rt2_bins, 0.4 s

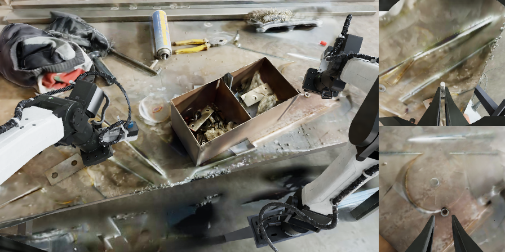R 374 -542 48, 38 -24 -89, -52 -85 0, 31. L 283 138 58, 0 -14 -99, -99 -17 3, 7. Camera 3 -6 700, 43 -14 -89, -23 -97 4

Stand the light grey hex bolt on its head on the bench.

0 128 128 128 128 128 128 170 136 129 134 76 119 147 250
